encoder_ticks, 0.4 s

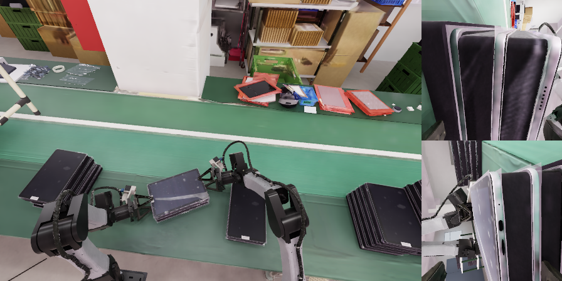R joints 24 130 88 -12 -69 37, 387 34 106, -18 94 -29, 10 -27 -96, 90. L joints 24 101 22 19 76 -29, 282 257 58, 51 -83 -21, 7 -20 98, 92. Camera -42 -14 890, 66 4 -75, 10 -99 3
2321,3522,3052,1916,1265,2464,90,2321,3193,2303,2264,2912,1716,92

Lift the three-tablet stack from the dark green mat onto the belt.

2336,3543,3062,1893,1253,2457,90,2321,3193,2303,2264,2912,1716,93
